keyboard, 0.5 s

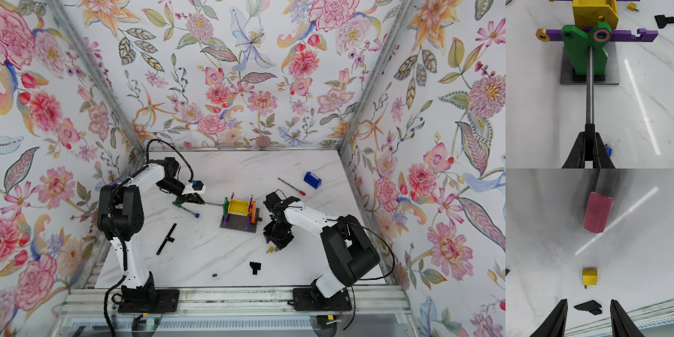R 81 851 305, -19 96 -18, 71 1 -71, 42. L -229 799 475, 69 71 -12, -17 0 -98, 9. Camera 901, 0 77 64, 100 0 0

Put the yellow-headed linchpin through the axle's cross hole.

R> d1 L> d10 f1 s1 x9
